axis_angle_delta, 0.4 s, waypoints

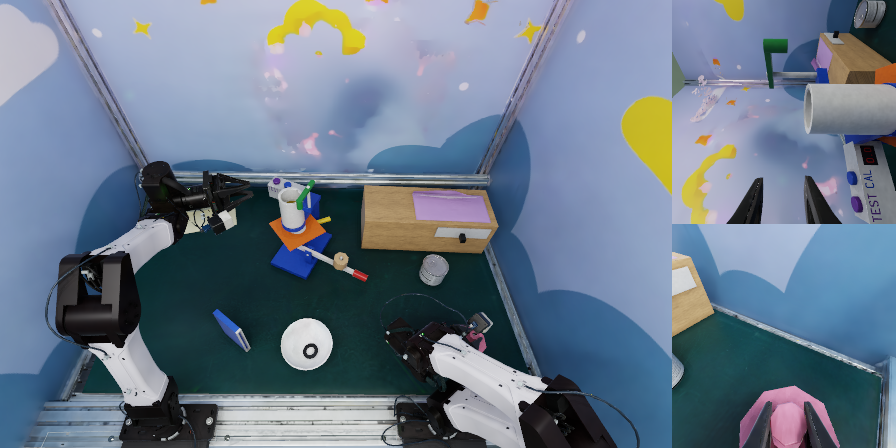R 155 -386 123, 47 -82 -33, -86 -50 1, 23. L 445 154 309, 25 -97 1, -1 -1 -100, 29. Camera -131 -47 880, 63 -2 -77, -1 -100 2

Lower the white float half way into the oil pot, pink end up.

right position: 2.0 1.1 7.5; rotation: -0.21 0.46 0.86 8.3; gripper: 0.0
left position: 0.0 0.0 0.0; rotation: 0.22 -0.96 0.16 0.1; gripper: 3.0
